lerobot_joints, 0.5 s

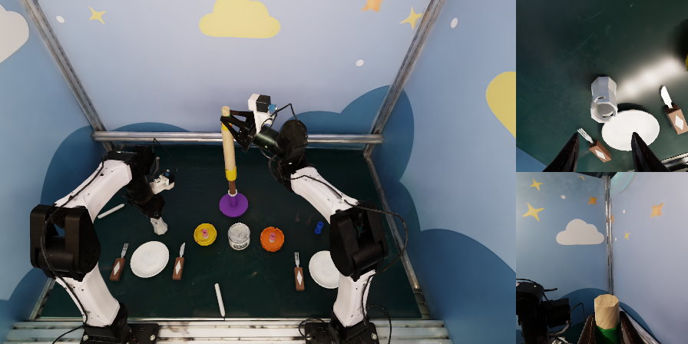R joints 24 107 87 44 -41 16, 443 13 425, 36 88 29, 93 -38 -1, 22. L joints -5 105 86 -71 0 28, 337 270 119, 0 0 -100, -56 -83 0, 52. Camera -125 -53 885, 64 -2 -77, -1 -100 2
{"right_j1.pos": 24.0, "right_j2.pos": 107.5, "right_j3.pos": 86.7, "right_j4.pos": 43.7, "right_j5.pos": -41.3, "right_j6.pos": 15.6, "right_grip.pos": 22, "left_j1.pos": -4.5, "left_j2.pos": 104.8, "left_j3.pos": 86.3, "left_j4.pos": -70.7, "left_j5.pos": 0.3, "left_j6.pos": 28.2, "left_grip.pos": 53}

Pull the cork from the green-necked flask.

{"right_j1.pos": 24.0, "right_j2.pos": 108.6, "right_j3.pos": 107.0, "right_j4.pos": 20.8, "right_j5.pos": -41.8, "right_j6.pos": 15.8, "right_grip.pos": 11, "left_j1.pos": -8.3, "left_j2.pos": 92.8, "left_j3.pos": 85.1, "left_j4.pos": -74.7, "left_j5.pos": 9.6, "left_j6.pos": 32.4, "left_grip.pos": 42}
